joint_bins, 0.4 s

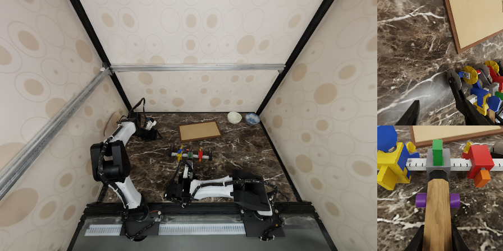R joints 81 120 77 -40 53 83, 194 61 57, 79 -6 -61, -9 -100 -2, 28. L joints 8 107 82 -54 34 11, 393 265 123, 23 -53 -82, -18 -85 50, 56. Camera -55 64 799, 63 -1 -77, -1 -100 0

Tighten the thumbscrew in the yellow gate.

128 128 128 128 128 128 0 128 128 128 128 128 128 151
